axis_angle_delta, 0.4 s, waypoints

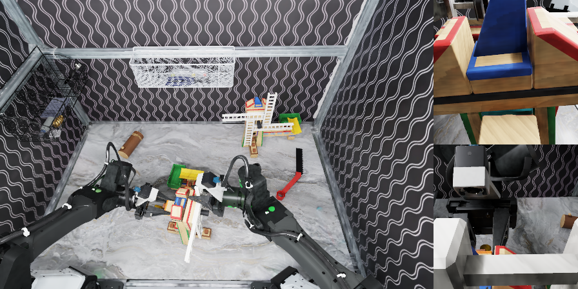R 222 -34 275, 21 95 -21, 98 -19 9, 30. L 210 50 202, -15 -96 -25, -98 18 -10, 31. Camera -101 -108 914, 62 1 -79, 1 -100 -1

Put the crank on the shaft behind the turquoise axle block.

right position: 0.0 0.3 0.3; rotation: 0.39 -0.88 0.26 1.2; gripper: 0.0
left position: -0.2 -0.3 0.2; rotation: -0.44 -0.09 -0.89 0.9; gripper: 0.0
